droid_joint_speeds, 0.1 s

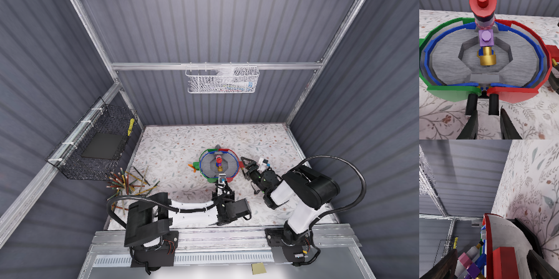R joints 23 106 13 86 -7 83, 344 -136 95, 87 49 -9, -3 -13 -99, 80. L joints -78 99 57 -24 -58 -67, 214 -7 100, 88 -3 -47, 0 -100 6, 23. Camera -59 56 792, 64 -1 -77, -2 -100 -1

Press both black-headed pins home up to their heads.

[0.03, 0.00, -0.01, 0.00, 0.05, 0.00, 0.10, 0.00, 0.00, 0.00, 0.00, 0.00, 0.01, 0.76]
